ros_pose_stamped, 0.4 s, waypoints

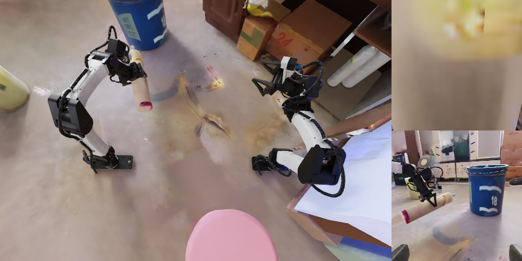R 302 -263 353, 47 88 12, 89 -46 -6, 93. L 388 267 179, 30 -32 -90, 21 -90 39, 73. Camera -169 -15 974, 34 0 -94, 1 -100 0
right_pose: {position: {x: 0.3019, y: -0.2628, z: 0.3534}, orientation: {x: -0.578, y: -0.324, z: -0.629, w: 0.406}}
right_gripper: {position: 0.0929}
left_pose: {position: {x: 0.3875, y: 0.2671, z: 0.1786}, orientation: {x: 0.965, y: 0.135, z: 0.131, w: 0.182}}
left_gripper: {position: 0.0731}

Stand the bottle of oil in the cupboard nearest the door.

right_pose: {position: {x: 0.2929, y: -0.2563, z: 0.3619}, orientation: {x: -0.555, y: -0.350, z: -0.635, w: 0.407}}
right_gripper: {position: 0.0940}
left_pose: {position: {x: 0.4112, y: 0.2484, z: 0.2502}, orientation: {x: 0.930, y: 0.093, z: 0.248, w: 0.255}}
left_gripper: {position: 0.0325}
